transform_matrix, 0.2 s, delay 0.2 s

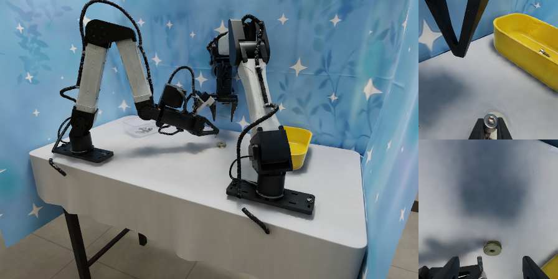R 330 -54 82, -14 -4 -99, 25 -97 1, 60. L 257 -52 58, 55 -75 -37, -75 -64 18, 13. Camera -552 -388 370, 85 38 -37, 40 -91 0
right matrix: 0.958 0.252 -0.141 0.330 0.248 -0.968 -0.043 -0.054 -0.147 0.006 -0.989 0.082; gripper: 0.060
left matrix: 0.372 -0.750 0.547 0.257 -0.175 -0.635 -0.752 -0.052 0.912 0.184 -0.368 0.058; gripper: 0.013

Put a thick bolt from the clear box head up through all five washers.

right matrix: 0.970 0.198 -0.142 0.331 0.195 -0.980 -0.034 -0.057 -0.146 0.005 -0.989 0.084
left matrix: 0.367 -0.757 0.540 0.256 -0.169 -0.625 -0.762 -0.056 0.915 0.188 -0.358 0.058; gripper: 0.000
